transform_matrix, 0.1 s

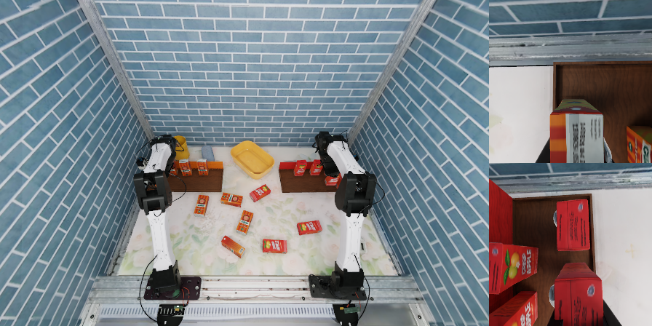R 463 -389 120, 3 -50 -87, -100 -2 -2, 28. L 460 463 83, -6 49 -87, 100 1 -6, 29. Camera -116 51 890, 64 -1 -77, 0 -100 1
right matrix: 0.003 -1.000 0.030 0.463 -0.866 -0.017 -0.500 -0.389 0.500 -0.024 -0.865 0.120; gripper: 0.028
left matrix: 0.018 0.998 -0.055 0.460 0.874 0.011 0.486 0.463 0.486 -0.057 -0.872 0.083; gripper: 0.029

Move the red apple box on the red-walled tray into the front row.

right matrix: 0.043 -0.999 -0.005 0.465 -0.865 -0.035 -0.500 -0.387 0.499 0.026 -0.866 0.092; gripper: 0.023
left matrix: 0.018 0.998 -0.056 0.459 0.873 0.012 0.487 0.463 0.487 -0.057 -0.872 0.083; gripper: 0.024
